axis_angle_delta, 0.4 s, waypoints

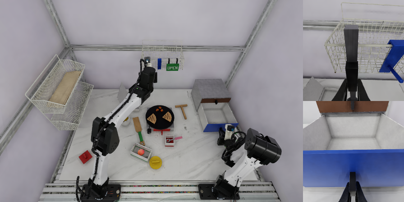R 333 -410 47, 95 3 -30, 3 -100 0, 8. L 568 65 353, 98 0 -18, 0 -100 3, 14. Camera -126 54 890, 65 -1 -76, 0 -100 1

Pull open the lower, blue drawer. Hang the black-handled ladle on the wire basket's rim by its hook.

right position: 0.0 0.0 0.0; rotation: -0.01 -0.64 0.77 0.1; gripper: 0.4
left position: 0.0 0.0 0.1; rotation: -0.51 -0.86 0.00 0.3; gripper: 0.0
